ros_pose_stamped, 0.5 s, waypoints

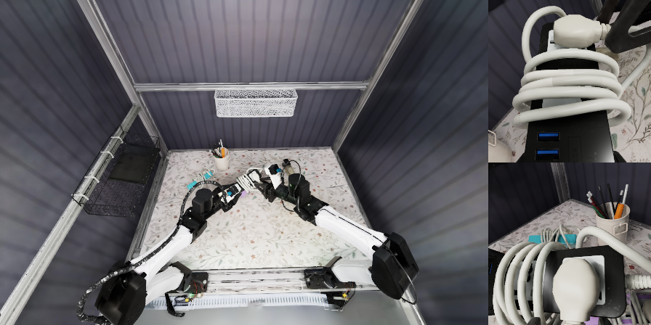R 331 -25 251, 59 76 -27, 74 -65 -18, 37. L 313 83 224, 69 -67 -26, -71 -57 -42, 49. Camera -86 49 912, 63 -1 -78, -2 -100 -1
right_pose: {position: {x: 0.3314, y: -0.0248, z: 0.2511}, orientation: {x: -0.747, y: -0.282, z: -0.515, w: 0.313}}
right_gripper: {position: 0.0371}
left_pose: {position: {x: 0.3132, y: 0.0832, z: 0.2244}, orientation: {x: 0.649, y: -0.455, z: 0.601, w: 0.098}}
left_gripper: {position: 0.0488}

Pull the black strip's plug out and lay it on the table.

right_pose: {position: {x: 0.3187, y: -0.0409, z: 0.2654}, orientation: {x: -0.798, y: -0.283, z: -0.474, w: 0.243}}
right_gripper: {position: 0.0379}
left_pose: {position: {x: 0.3148, y: 0.0828, z: 0.2306}, orientation: {x: 0.641, y: -0.452, z: 0.612, w: 0.098}}
left_gripper: {position: 0.0380}
